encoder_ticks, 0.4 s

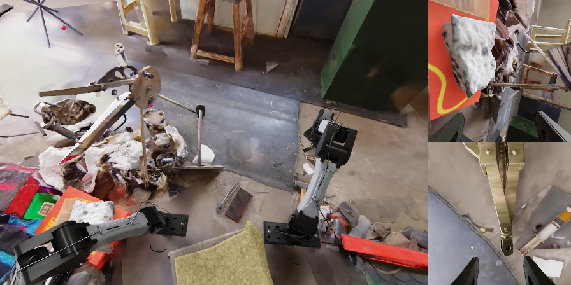R joints -19 147 102 -26 8 33, 500 -447 111, 27 -23 -94, -79 -61 -8, 50. L joints 132 129 80 -88 47 54, -78 527 260, 88 13 -47, 46 8 88, 79. Camera -165 49 1137, 51 2 -86, 8 -100 2
1836,3720,3205,1758,2135,2423,50,3547,3513,2961,1049,2587,2662,79

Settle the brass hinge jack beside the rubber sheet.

1835,3696,3191,1751,2134,2421,50,3547,3513,2960,1049,2587,2662,80
